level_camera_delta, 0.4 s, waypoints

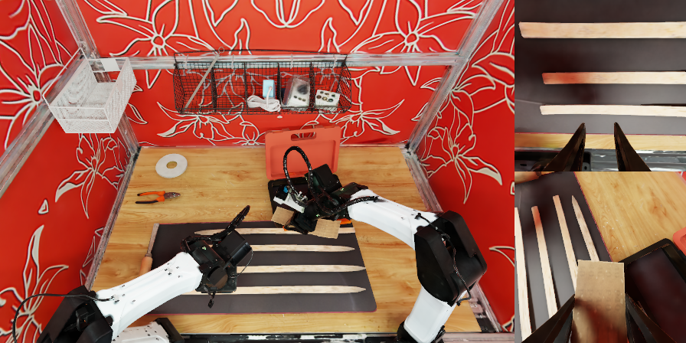R 95 770 463, -56 81 20, 36 1 93, 58. L -112 810 283, -2 98 19, 100 2 1, 37. Camera 875, -1 76 65, 100 1 0

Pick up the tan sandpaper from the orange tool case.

R484542463501524498484 L500500500500500498501
